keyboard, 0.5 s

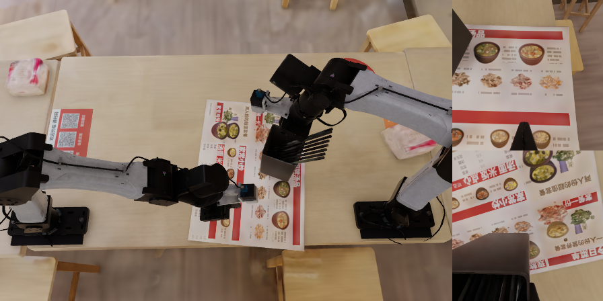R 145 789 375, -23 97 3, 36 5 93, 2. L 25 856 203, 65 76 -3, -4 0 -100, 0. Camera 940, 0 93 38, 100 0 0

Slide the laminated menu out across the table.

R> d25 w12 e13 x2 L> d65 f12 s7
